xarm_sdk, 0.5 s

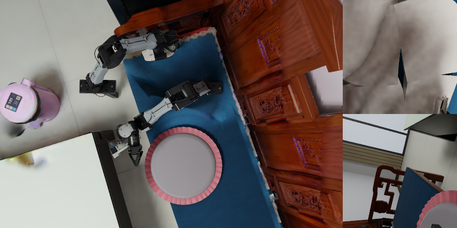R -401 45 215, -99 -10 -9, 6 27 -96, 54. L 205 -44 15, 6 6 -100, -97 -24 -8, 62. Camera -205 -127 1319, 4 0 -100, 2 -100 0
right.set_servo_cartesian([-400.7, 45.5, 215.2, -95.4, -15.3, 97.0])
right.set_gripper_position(495)
left.set_servo_cartesian([204.9, -44.2, 15.3, -175.7, 2.4, -75.8])
left.set_gripper_position(572)

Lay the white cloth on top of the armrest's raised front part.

right.set_servo_cartesian([-400.8, 45.4, 215.2, -95.4, -15.3, 97.0])
right.set_gripper_position(501)
left.set_servo_cartesian([205.1, -48.4, 24.4, -175.5, 1.2, -75.7])
left.set_gripper_position(533)
